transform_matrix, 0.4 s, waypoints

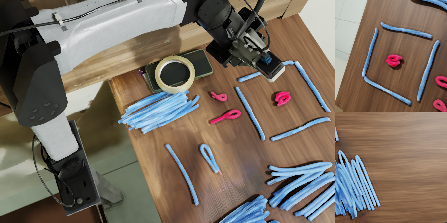R 280 -272 313, 48 -3 -88, -3 -100 1, 92. L 429 220 208, 52 -40 -75, -85 -30 -43, 18. Camera 154 4 758, 13 32 -94, 92 -38 0
right matrix: 0.876 -0.034 0.482 0.280 -0.024 -0.999 -0.028 -0.272 0.482 0.013 -0.876 0.313; gripper: 0.092
left matrix: 0.051 -0.852 0.521 0.429 -0.868 -0.296 -0.399 0.220 0.495 -0.431 -0.754 0.208; gripper: 0.018

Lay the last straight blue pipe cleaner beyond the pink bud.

right matrix: 0.875 -0.034 0.483 0.280 -0.024 -0.999 -0.028 -0.272 0.484 0.012 -0.875 0.313
left matrix: 0.088 -0.846 0.526 0.407 -0.853 -0.337 -0.398 0.228 0.514 -0.414 -0.751 0.216; gripper: 0.019
